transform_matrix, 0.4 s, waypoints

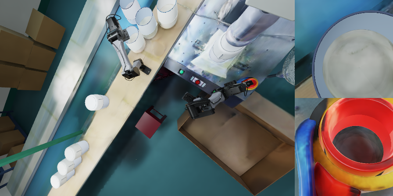R 279 -475 49, 64 -40 -65, -51 -86 2, 54. L 116 477 245, 28 46 -84, 81 -58 -6, 47. Camera -49 -142 968, -18 22 -96, 55 -79 -28
right matrix: 0.567 -0.515 0.643 0.279 -0.321 -0.857 -0.403 -0.475 0.759 0.022 -0.651 0.049; gripper: 0.054
left matrix: 0.517 0.810 0.277 0.116 0.665 -0.584 0.465 0.477 0.538 -0.056 -0.841 0.245; gripper: 0.047

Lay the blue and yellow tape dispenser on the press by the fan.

right matrix: 0.578 -0.492 0.651 0.276 -0.330 -0.870 -0.365 -0.468 0.746 -0.004 -0.666 0.036; gripper: 0.013
left matrix: 0.507 0.812 0.289 0.107 0.632 -0.579 0.516 0.492 0.586 -0.079 -0.806 0.251; gripper: 0.046
